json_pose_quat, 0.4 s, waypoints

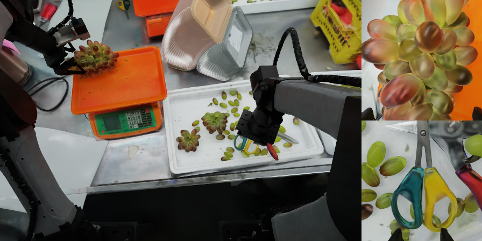R 264 -213 76, 0 1 -100, -48 -88 0, 36. L 499 314 177, 27 -29 -92, -87 -48 -10, 93. Camera 50 -29 654, 43 3 -90, -1 -100 -4
{"right": {"position": [0.264, -0.213, 0.076], "rotation": [0.002, -0.969, 0.246, 0.002], "gripper": 0.036}, "left": {"position": [0.499, 0.314, 0.177], "rotation": [0.056, 0.837, -0.509, 0.193], "gripper": 0.093}}

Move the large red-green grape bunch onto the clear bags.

{"right": {"position": [0.261, -0.214, 0.053], "rotation": [0.001, -0.969, 0.245, 0.003]}, "left": {"position": [0.509, 0.307, 0.154], "rotation": [0.048, 0.839, -0.507, 0.191]}}
